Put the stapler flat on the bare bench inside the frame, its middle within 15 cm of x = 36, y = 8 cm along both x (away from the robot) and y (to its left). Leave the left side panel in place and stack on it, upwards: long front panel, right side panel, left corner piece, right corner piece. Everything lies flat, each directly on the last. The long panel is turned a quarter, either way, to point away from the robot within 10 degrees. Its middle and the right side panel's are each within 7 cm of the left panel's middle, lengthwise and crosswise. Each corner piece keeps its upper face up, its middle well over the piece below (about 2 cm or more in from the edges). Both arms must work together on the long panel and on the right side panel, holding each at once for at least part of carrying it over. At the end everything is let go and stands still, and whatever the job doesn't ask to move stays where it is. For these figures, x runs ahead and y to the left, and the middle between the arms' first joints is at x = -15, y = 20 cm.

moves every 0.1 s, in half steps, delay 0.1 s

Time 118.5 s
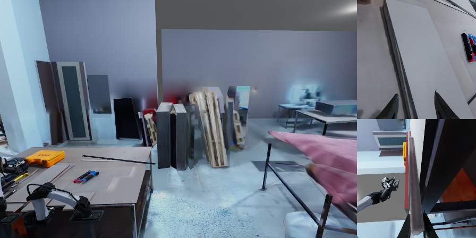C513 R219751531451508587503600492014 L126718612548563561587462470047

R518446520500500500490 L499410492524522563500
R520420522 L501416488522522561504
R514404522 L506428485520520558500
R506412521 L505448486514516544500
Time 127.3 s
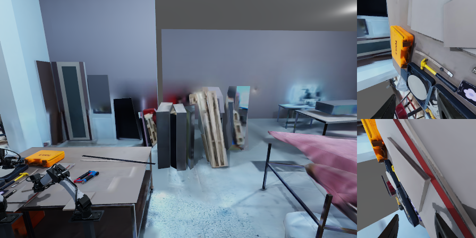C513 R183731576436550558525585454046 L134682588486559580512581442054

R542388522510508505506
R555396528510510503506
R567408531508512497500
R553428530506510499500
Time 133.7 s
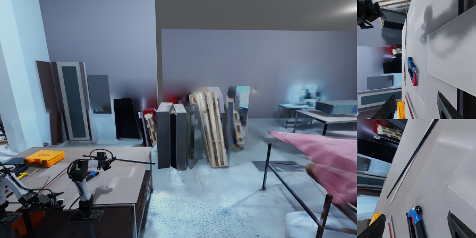C513 R328696619501546589545579458081 L274725529540528587503595468054

R500494502 L496560481513500509500
L486566484515500506500
L478584482515502510500
L463584488516502522500
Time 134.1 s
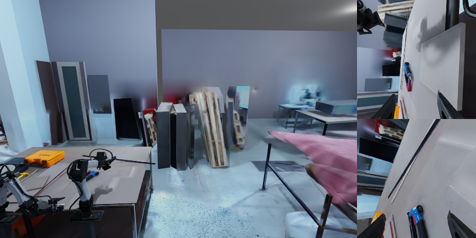C513 R328696619500546589545579459081 L278732524544524586509595469054

L458580498516498524500
L462566502514498518500
L464566502514498518500
L459562504514498522500
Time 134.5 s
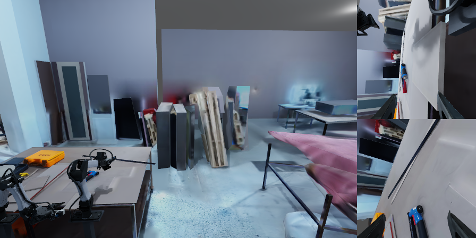C513 R328696619501546589545579459081 L278739523545523586507595470054

L461556504514496522500
L461546504512496517500
L463542504512496515500
L465540504510496515500
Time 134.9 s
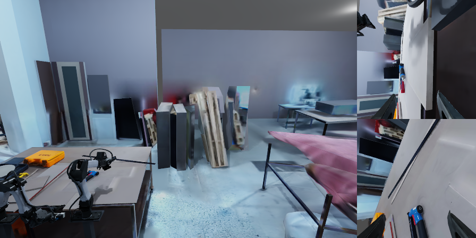C513 R328696619501546589545579459081 L277744523545523586506596472054

L463542506510496517500
L465542506510496517500
L465536506510496515500
L467532507511496513500
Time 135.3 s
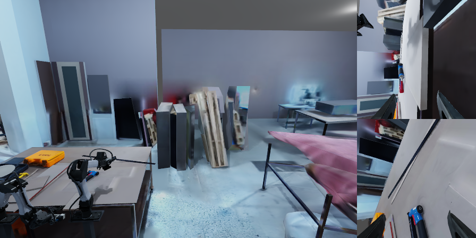C513 R328696619501546589545579459081 L276747523545523586504596472054

L467526505511496513500
L465526506510496515500
L465524506510496517500
L465524506510496517500
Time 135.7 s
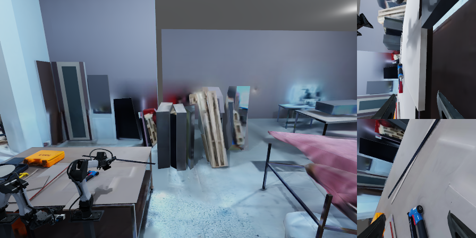C513 R328696619501546589545579459081 L276747523545523586505596472054

L471520505509496513500
L479514504507498511500
L488506503503498506500
L496502502
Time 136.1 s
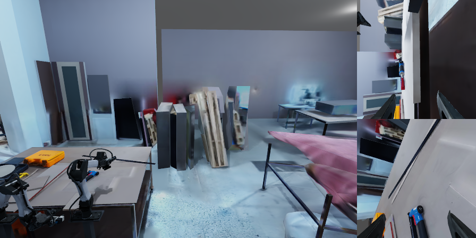C513 R328695620501546589545579459081 L273750523543522588500597476054

hold
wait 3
L503500506
L507502513
L513506531
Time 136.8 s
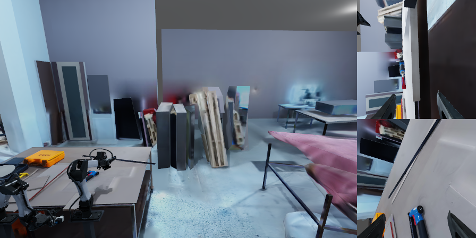C513 R328695620501546589545579459081 L273750523543521588500597476054

L515514546
L518516560501502510500
L522516561501504512500
L523512545501506512500
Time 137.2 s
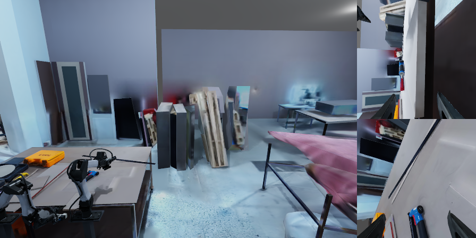C513 R328695620501546589545579459081 L275750530541520589504597476054

L523508533501508510500
L524500517499508506479
L521494508500506502479
L519482506498504500475
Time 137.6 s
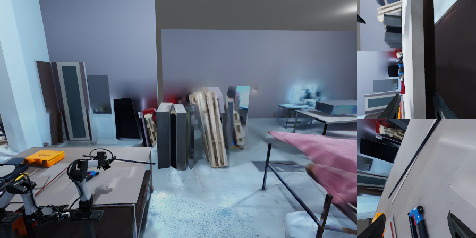C513 R328695620501546589545579459081 L275752535541522588498597477034

L517472508498504498485
L519456510498504496474
L519444510496504496480
L519440514496504498483
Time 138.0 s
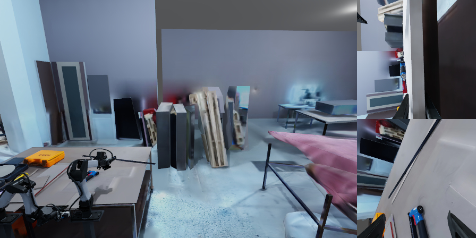C513 R328695620501546589545579459081 L275749535540520589498598478017

L517448514494506497485
L508434515494504497487
L498406518494500495488
L479384524495492491488
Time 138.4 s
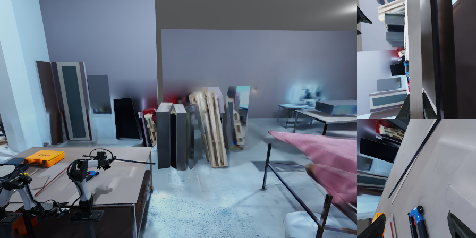C513 R328695620501546589545579459081 L275742536539522589494597478013

L463372530497482486490
L446386539498472480490
L435396545501466472490
L426406551505462470490
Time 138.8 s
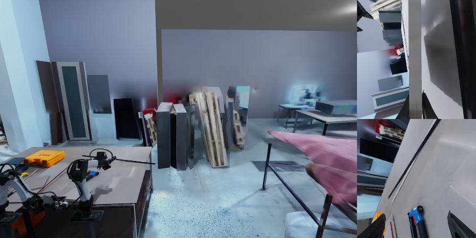C513 R328695620501546589545579459081 L269730539533528590487596475013

L418418552507460471490
L412426553509458473490
L410432553509458473490
L438438540511466471490
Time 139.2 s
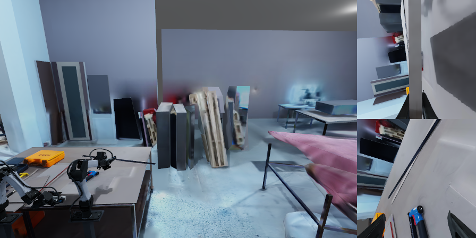C513 R328695620501546589545579459081 L257725545519528594491596473013

L438436540513468471490
L429438543513466475490
L412436551512462479490
L435438542515468475490
